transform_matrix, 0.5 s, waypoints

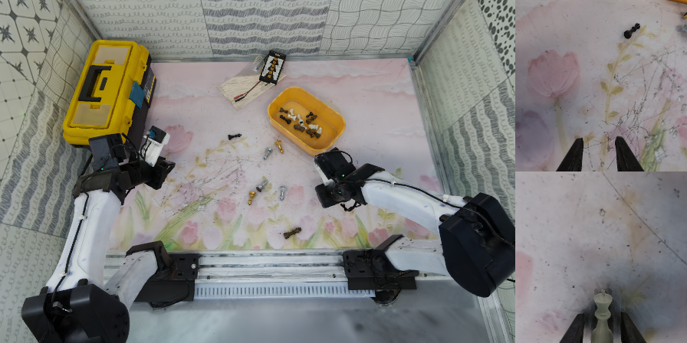R 202 -180 15, 18 7 -98, 35 -94 0, 30. L 267 285 130, 54 -32 -77, -50 -86 1, 27. Camera -36 24 838, 36 1 -93, -1 -100 -2
right matrix: 0.921 0.349 0.175 0.202 0.343 -0.937 0.068 -0.180 0.188 -0.002 -0.982 0.015; gripper: 0.030
left matrix: 0.673 -0.503 0.542 0.267 -0.385 -0.864 -0.325 0.285 0.632 0.010 -0.775 0.130; gripper: 0.027

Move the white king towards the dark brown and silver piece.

right matrix: 0.919 0.351 0.178 0.204 0.345 -0.936 0.065 -0.179 0.190 0.001 -0.982 0.022; gripper: 0.000
left matrix: 0.669 -0.505 0.545 0.268 -0.385 -0.863 -0.327 0.285 0.635 0.009 -0.772 0.130
